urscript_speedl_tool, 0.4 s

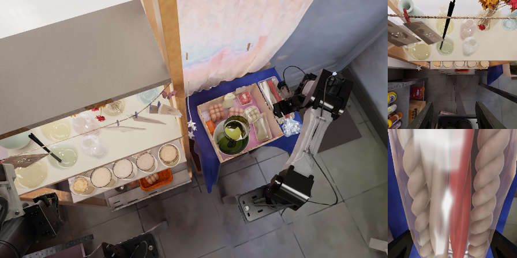R 431 1089 418, -6 99 10, 93 2 38, 91. L -290 496 -3, -18 85 49, 94 -1 35, 54. Camera 751, 1 96 28, 100 -1 0

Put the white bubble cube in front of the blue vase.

speedl(in_tool([0.010, 0.004, -0.055, -0.01, 0.00, 0.00]), a=5) # right
rq_move(0) # right
speedl(in_tool([0.000, 0.000, 0.000, 0.00, 0.00, 0.00]), a=5) # left
rq_move(103) # left
